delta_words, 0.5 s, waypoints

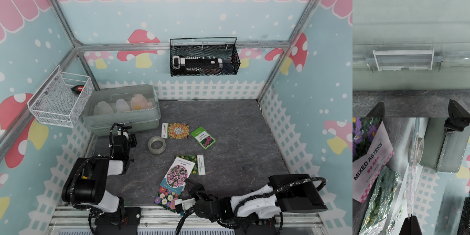R 57 788 247, -51 33 79, -30 -93 19, 0. L -279 780 507, -16 33 93, 98 0 17, 66. Camera 881, 0 78 63, 100 0 0

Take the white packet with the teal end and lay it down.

R left 24 up 19 away 55 tipnear 8 ccw 27 tipleft 12 L right 53 up 28 near 65 tipnear 9 ccw 1 tipright 36 close 1
